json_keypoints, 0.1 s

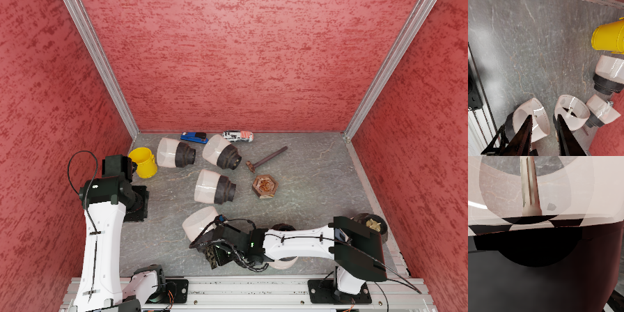R 118 103 48, 18 50 -85, 47 -80 -37, 93. L 198 339 225, 30 5 -95, 95 6 30, 31. Camera -116 59 882, 62 -1 -78, 0 -100 1
{"right": {"points": [95.8, 43.5, 150.0, 91.4, 148.2, 68.8, 144.6, 57.9, 27.6]}, "left": {"points": [162.5, 332.8, 339.2, 222.5, 340.6, 232.5, 173.5, 337.8, 217.1]}}

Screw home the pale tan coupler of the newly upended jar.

{"right": {"points": [94.9, 46.0, 153.8, 92.0, 149.2, 72.5, 144.0, 64.3, 33.3]}, "left": {"points": [162.5, 332.8, 339.2, 222.3, 340.7, 232.4, 173.7, 337.8, 217.1]}}
